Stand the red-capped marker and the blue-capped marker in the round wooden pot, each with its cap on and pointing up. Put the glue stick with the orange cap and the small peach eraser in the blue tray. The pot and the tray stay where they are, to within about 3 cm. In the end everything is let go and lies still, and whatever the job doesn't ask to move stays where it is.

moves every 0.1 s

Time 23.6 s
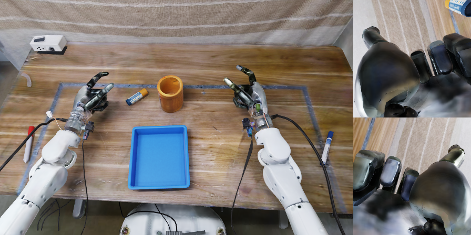C560 R539655374422481559449464421095e571639225 L435657372588490546462545581095e393633230

R507503498496498497500 L501502501499502503500
R513505496493497494500 L503504501499504506500
R532508492484495487492 L506506503497508513495
R543513487475493481492 L509508506495511518495
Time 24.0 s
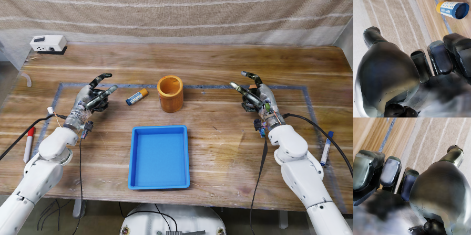C560 R545660372418496557450458424092e578634223 L437660372591499541463544582093e391631231

R557511484468495477484 L510508508492513524492
R557511481465497476487 L513508510490513527495
R559510479464501475485 L514505510489512529493
R559510478464504475492 L516504510488511529495
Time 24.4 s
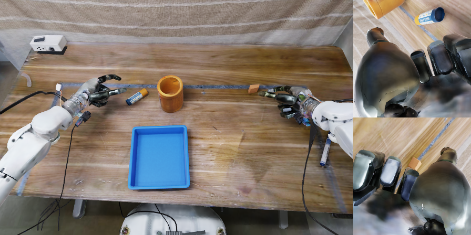C560 R574668361427556540432444453066e596608232 L442667374588543520461542582081e383620242

R552510477467506476489 L516502510487510529493
R550509478470509476493 L517501511487509529495
R537508482478508480494 L518498510487508530492
R524506486484506486500 L520497510488507530495
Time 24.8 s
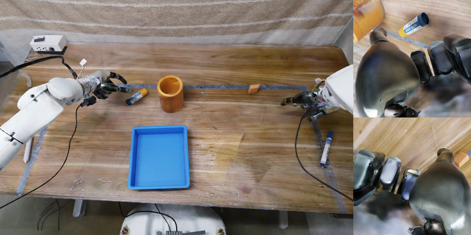C560 R591671353449584521414453480056e594596248 L445672376567575501453541578070e384610258

R521507486487506488500 L521497508490506530493
R529504487488507485500 L519500507491505531495
R535504483487510482493 L518501504494504533493
R537504480486512480493 L518500502496503534500
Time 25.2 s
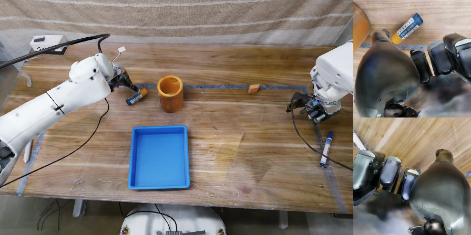C560 R597674347466594508406466497048e587579263 L451673378523597487440524577058e405596277

R545502476484516476492e454464548 L516501499499501531495
R553500473483519472500e436479552 L513500499502501529500
R551496477487518475500e440494541 L509500499502500520500
R548491484492515478500e449505528 L507501498502500513500
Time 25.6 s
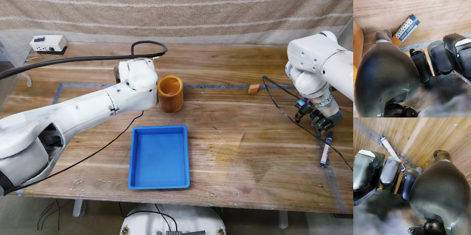C560 R606677339491599493403492521041e569573279 L455674377490599489436502577054e428591282

R535490492498508487500 L501499500501499507500
R519495496500502495500
R507497499
hold
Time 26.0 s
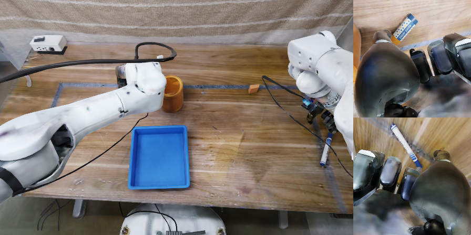C560 R613675337498600492403500525041e565574281 L455674377486598489436499576054e433590281

hold
hold
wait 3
R508504499 L499504502500502499500
R515508498501500500500 L497507503500503499500
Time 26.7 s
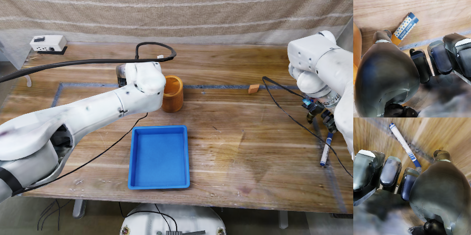C560 R614675337498600493403500525041e565574281 L455674378486598490437499578054e432591281

R532516494504501499500 L491516506500505500500
R543523492505501499500 L488524508500507500500
R539528490503500498500e512512492 L488529505500506500500
R527530492503500499500 L488529503
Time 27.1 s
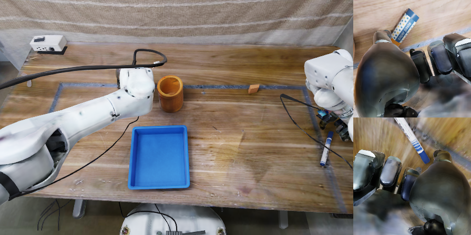C560 R628684335499600499403499525041e571578278 L452682381485599492444498583054e429594280

R517525495 L494525500
R510521496 L499520498
R502515499 L502513498500501499492
R501509499 L501509498500500499492e501505497
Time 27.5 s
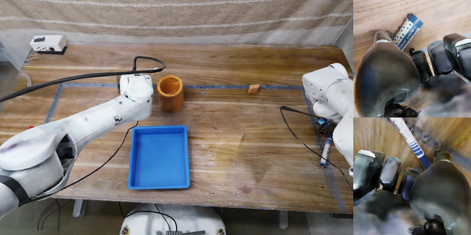C560 R631691334500600500403500525041e570583277 L452688381485599492445498583049e432597278

R502504499500500500492 L499505499500500500484
R500503500499500500492 L499502499500500500484
R500503499499500500484 L500501499500500500484
R500502499500500500484 L499501499500500500484
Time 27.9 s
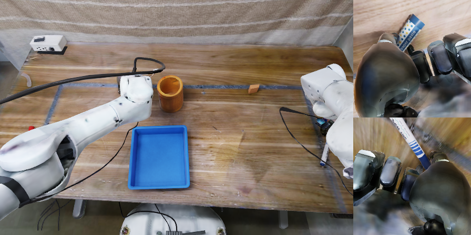C560 R631692334500600500403500525020e568585278 L452689381485599492445499583024e432598278

R500502499500500500485 L499501499500500500486
R500501500500500500490 L499501500500500500487
R500500500500500500491 L499501500500500500492
R501500499500500500495 L499501500500500500492
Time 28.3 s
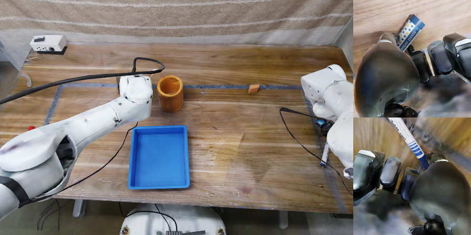C560 R631693334500600500403500525015e568585278 L451689381485599492445498583023e432598278

R500500499500500500495 L500501499500500500492
R500500500500500500495
hold
hold
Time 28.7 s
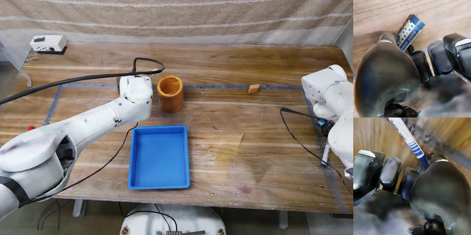C560 R631693334500600500403500525015e569585278 L451689381485599492445498583023e432598278

hold
hold
R498490501 L500495500
R497480501501499500490 L500490500
R477470509507495503490 L502483497500503500490
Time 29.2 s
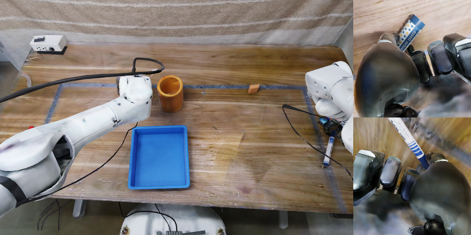C560 R631687334501600502403500525015e573579276 L452688379486599491445500583023e429597278

R456468515511491506490 L504476495501506500490
R434470524511486511490 L503477487499511500490
R426472528510484513490 L503480481497515500490
R430469527509485512490 L502481473494520500490
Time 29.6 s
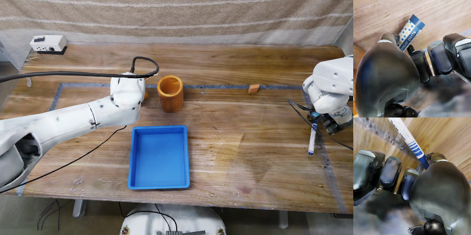C560 R609676343486598515401485507015e585563266 L454682372485598489459504591023e412593280

R433467525507486511490 L502479468493524499490
R434464524508486511490 L505478465496527498490
R436462523509487510490 L507478463500528497490
R437462521510487510490 L513482459503529497490
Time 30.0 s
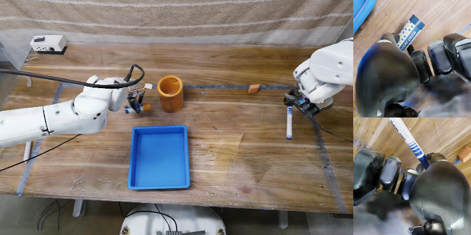C560 R585662353469592523405472487015e588555261 L458675357484598490497509600023e390585276

R435461521511487510490e509494488 L515484457505528497490
R436461520512488510490e510498488 L517489455506528497490
R434462520513488510490 L518492455506527498490
R434463518515487510490 L516498456505525499490
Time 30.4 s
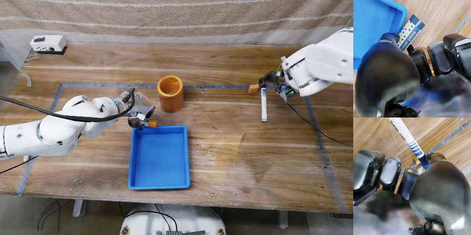C560 R560647362453582532413464466015e591554257 L466671339487599504535501594023e376582268

R435464517516488510490 L516502458505524500490
R434467516518488511490 L512506465503519501490
R433469516520489511490 L510507470501515502490
R432477512523489511490 L506504482500510501490
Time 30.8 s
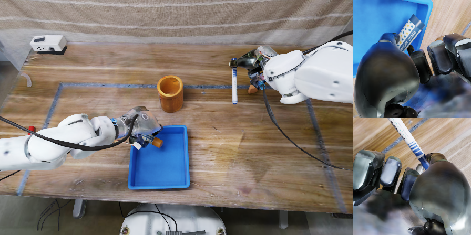C560 R534632371437563545425467442015e593557255 L470674325487599510558499582023e372581264

R429481511526489512490e502532505 L504502489500506501490e498503496
R429491509530490513490e495546514 L501500498e498504497
R428497509534490513490 L502499500
R435508506533491511490 L502498501
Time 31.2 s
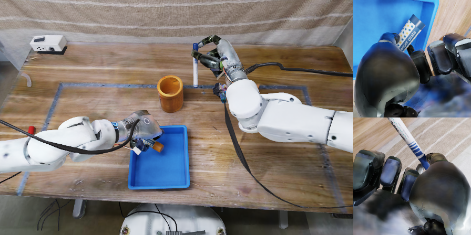C560 R508625377423532555439486422014e590571261 L471675323487599511560500580023e371581263

R449514507532494510490 L501497502
R471516508523498507490e466563516 L501497502
R487515507514500504490e477550504 L501498501
R501505508506502502490
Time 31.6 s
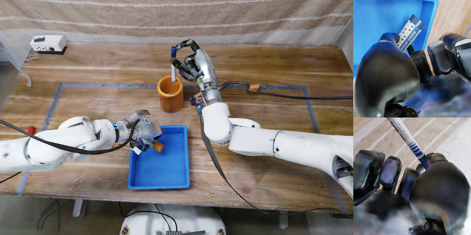C560 R491629379417504556445510417014e577594269 L471675323487599511561499580023e371581263

R502499505
R503498503
R502499501
hold
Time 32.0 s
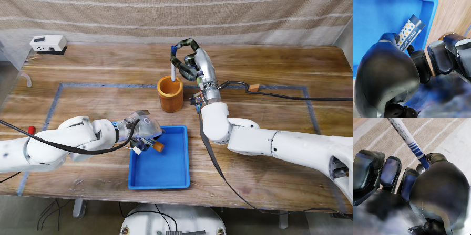C560 R491629380418503556444510418014e576596269 L471675323487599511561499579023e371581263

hold
hold
hold
R501507498499500499490 L500505500
R502515495 L501510500
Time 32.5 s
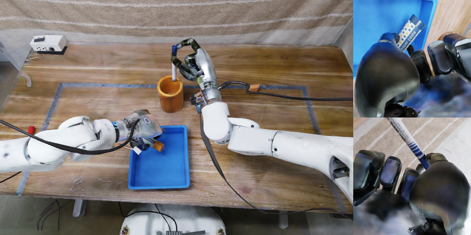C560 R492629380418504557444510418014e576596269 L471674323487598512561499579023e371581263

R502527492498500499490 L501521500
R501538492e497529488 L501530498500501500490
R499542493e493536486 L500530497
R501542495 L500527496
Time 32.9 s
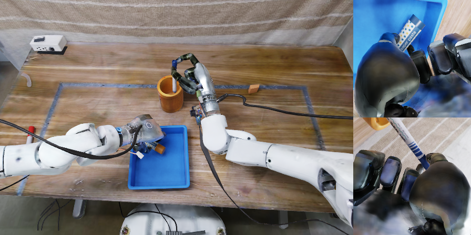C560 R491641377417506556445509417014e575605266 L472682324487598513561498579023e373585264

R502536497 L500519497
R501532497 L500515497
R502525498e493524487 L500509498499500500527
R501519498e496522486 L500506498499500500527
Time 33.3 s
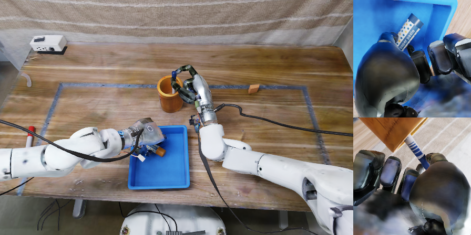C560 R491654375417506556445509417014e570614264 L472688324487598512561498579035e375588265

R504510501499502500525 L500503498500500500517
R502503501500501500525 L500503498
R500500500500500500517 L500503498
Re501505495 L500503497
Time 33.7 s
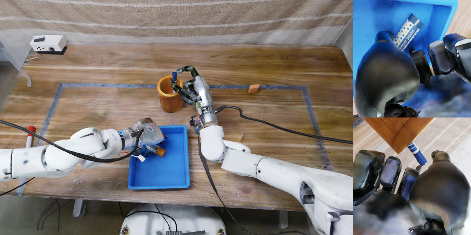C560 R491655375418506557444509418033e569617262 L472688324487598513561498579044e375588265

Re500505495 L500502498
hold
hold
hold
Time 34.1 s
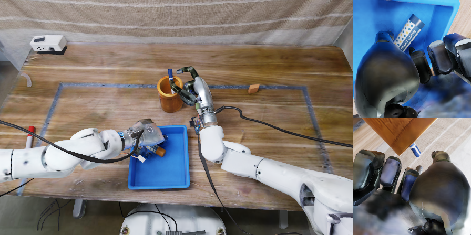C560 R491656375418506557444509418033e569618261 L472688323487598512561498579044e375588264

hold
hold
hold
hold
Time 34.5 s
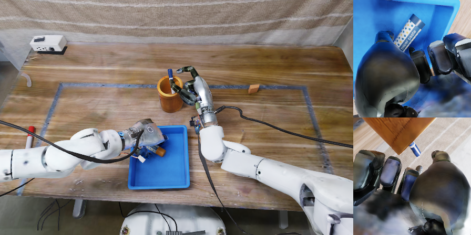C560 R491656375418506557444509418033e570618261 L472688323487598512561498579044e375588264

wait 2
R504496497 L500489500
R508492495 L500477500
R515485490 L495464503500497500500
R520479486e528492481 L490456506501494499500
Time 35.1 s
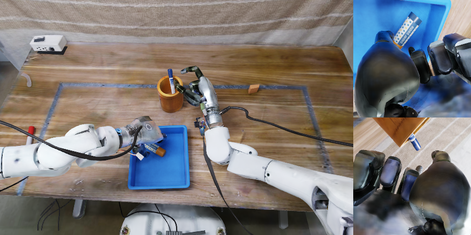C560 R496652372418507557444509418033e576614258 L471680322487599511559499580044e372584263

R524484489499498493500e533486479 L469463510498483497500
R525490493497497488500 L449473512495473495500
R528499503495495480500 L431483515490465491500
R527508509494492474500 L426487515487462486500
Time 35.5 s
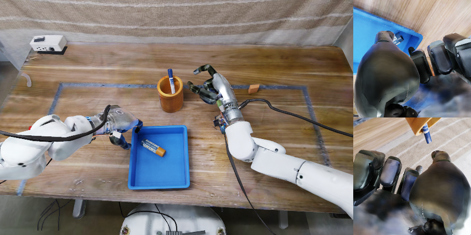C560 R508652371419529551452516414033e588605252 L452671326496600494525507597044e363579254

R531515514494491470500 L421494520487458489500
R533518516494490469500 L420499523487456494500
R535517516493491468505 L423504522487456498496
R540516517493493467505 L424505522487456501500e505507507
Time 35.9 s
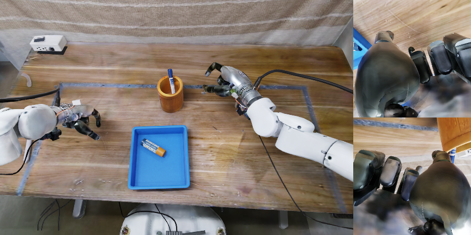C560 R519660374432564536471522407035e592594253 L425672332512597478473525593044e359577248

R539513517493494468500e499482509 L427506520489457505500e512512518
R538514516493495468500e495486512 L433507518489458506500
R536512516494496468500 L448506514492466507500
R534510515494495468500 L460503513495474508500
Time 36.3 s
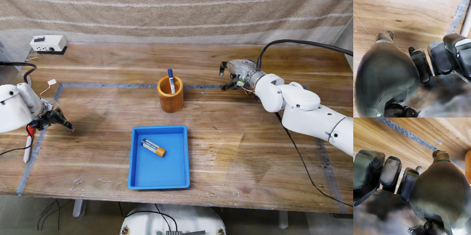C560 R536668380472594520492519402037e590587259 L395676339518594472422532555043e367580258

R534511513493496468500 L471502509496481507500
R535512512493497468500 L470498510498484508500
R533511512494498467505 L460493515499481512500
R532511511494498467505 L452494514499477515500
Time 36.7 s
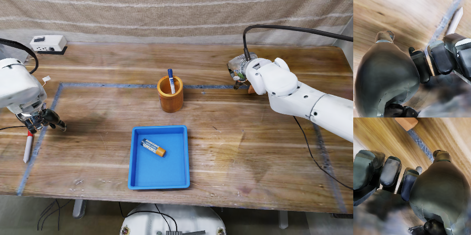C560 R549673384517598510504509401039e582582269 L384679340517594471408525529043e377572270

R527510508494499471500 L446494514499474519500
R526508507495500474500 L443494513500473521500
R520505506497500482500 L456494511501480518500
R513503504499500489500 L470494508501488513500
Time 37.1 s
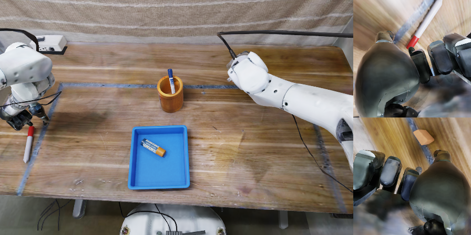C560 R555676385545589504508501400040e572581277 L367678343505596474400505499043e395571282

R509501502500501494500 L486498503500494507500
R503500501 L495499500500498503500
R501498502
R502498502
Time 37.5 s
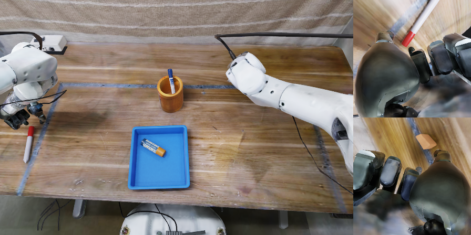C560 R558677386549587503507500400040e570582277 L363678344500597475400499494043e401574283

R501498501
hold
hold
hold
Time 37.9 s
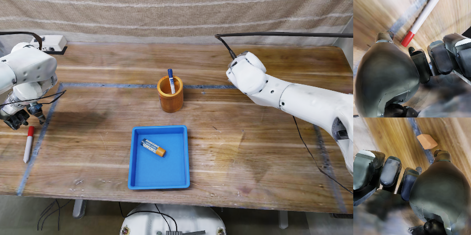C560 R558676386549587503507500400040e570581277 L363678344500597475400499494043e401574283

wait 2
R505502501 L493505500
R510505501 L486510499
R522510502499499500500 L475519497
R533515502 L469528495
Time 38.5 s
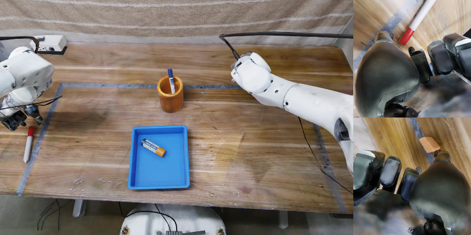C560 R563678387549587504508500400040e571582277 L357682344501597475400500494043e401577283

R532520502 L477528495
R524524501 L490525495
R511524499 L499517498
R505522498 L500511499e515514499
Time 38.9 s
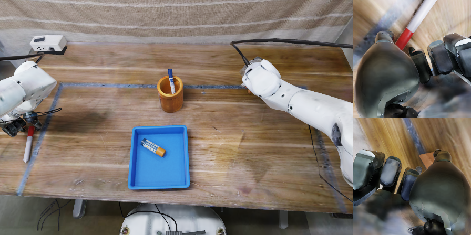C560 R571686387549587503508500400040e570587276 L354690343502597475400500493043e405585282

R501514499500499501492 L499506500499500500492e512509500
R500509499500499501492 L496502502499502502492
R501503500500500500484 L499503500500501501484e503502500
R501501500500501500484 L501502499500500500484
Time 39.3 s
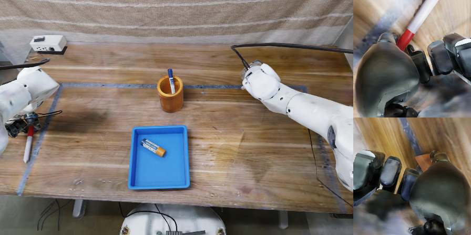C560 R571689387549587504509500400027e570588276 L353691343501597474400500494026e408588282

R499501499499500500484 L500500500500501501484
R500501499499500500488 L501500501500501501489
R500501500500500500491 L500500501500500500490
R500501500500500500495 L500500500500500500494
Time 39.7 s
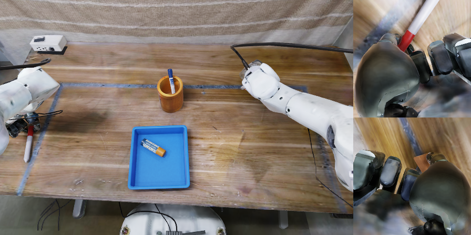C560 R571689387549587504509499400015e569588277 L353691343501597474400499494016e408587282

R500501499500500500495 L499500500500500501494
R500501499500500500495 L501501499500500500494
hold
hold
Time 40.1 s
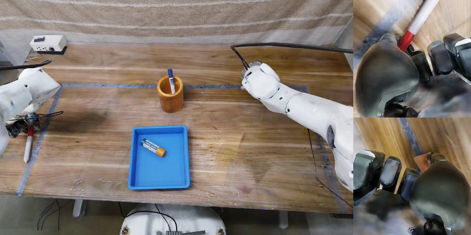C560 R571689387549587504509499400015e569588277 L353692343500597474400499495016e408587282

hold
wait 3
R500494500 L501490501
R499488499 L502481501501500499490
R491480493500497500490 L517471507506503496490
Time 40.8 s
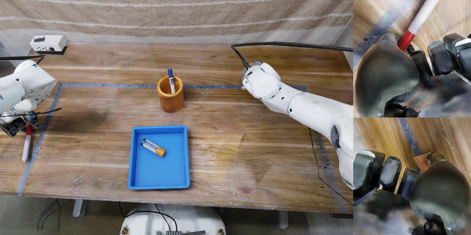C560 R570687386549587503509499400015e572587275 L354688343500597476400499495016e402580282

R483475488501494500490 L531466512510505492490
R470479476501490500490 L550464518513507485490
R459485467500487500490 L558464522515507482490
R452490461499486500490 L561462521513507481490e469460481
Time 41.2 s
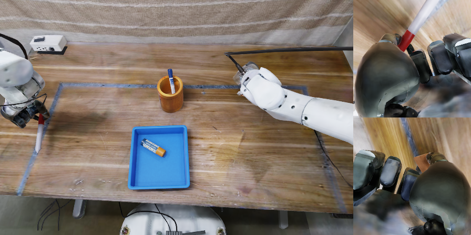C560 R560680376549586510522499402015e581580270 L373675349518598491402519505016e384562277

R452488461500486499490 L560461521511507482490e479467484
R455488461501486499490 L557459522511508485490
R456489460500486499490 L557460521511508486490
R457490458499486500490 L559460521511508486490
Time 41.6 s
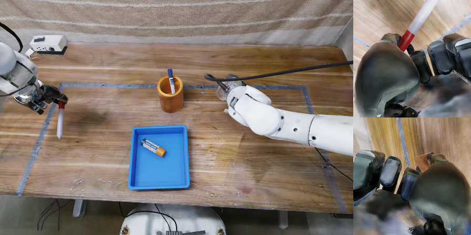C560 R542676360548586520541499409015e586576265 L397660357538592502409537519016e377552271

R457489459500485500490e512497487 L559460522512508487490
R459489460500486499490e510499489 L558461521512509487490
R457491458499486500490 L558461520512509487490
R456492459499485500490 L558462519513508487490
